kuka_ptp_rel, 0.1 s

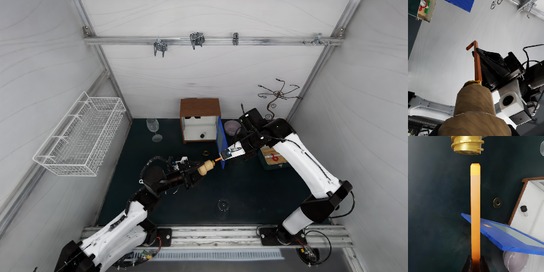R joints 35 93 109 -80 -13 -83, 272 -69 290, 22 43 -88, 81 42 41, 6. L joints -33 46 24 26 36 -114, 197 64 284, 36 -93 5, 34 18 92, 54. Camera -130 65 883, 64 -1 -77, -1 -100 1

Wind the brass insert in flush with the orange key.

R: PTP_REL {A1 -0.04, A2 -0.06, A3 0.03, A4 -0.06, A5 -0.01, A6 -0.04}
R: GRIP(0.0)
L: GRIP(12.7)
